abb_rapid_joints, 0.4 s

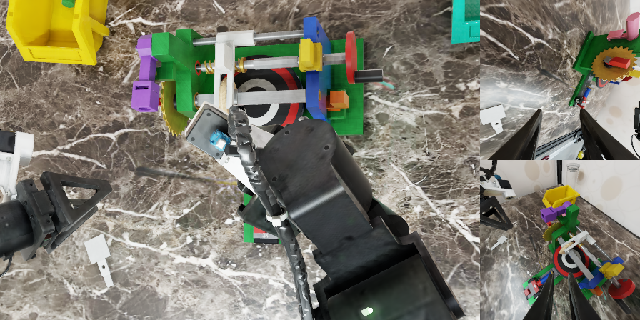R joints 30 89 62 -11 -21 -16, 351 -30 177, 46 68 -58, 83 -56 0, 22. L joints -7 78 50 -38 27 -43, 291 196 108, 32 -49 -81, 41 -70 59, 55. Camera 299 -189 692, 7 32 -95, 3 -95 -32
T_ROB_R: MoveAbsJ [30.1,88.7,62.0,-11.3,-20.7,-15.6], vmax, fine, tool0;
T_ROB_R: g_MoveTo 21.6;
T_ROB_L: MoveAbsJ [-7.3,78.0,49.7,-37.8,27.5,-43.2], vmax, fine, tool0;
T_ROB_L: g_MoveTo 54.8;

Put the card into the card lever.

T_ROB_R: g_MoveTo 22.1;
T_ROB_L: MoveAbsJ [-10.5,78.0,48.4,-51.4,11.8,-38.2], vmax, fine, tool0;
T_ROB_L: g_MoveTo 55.6;
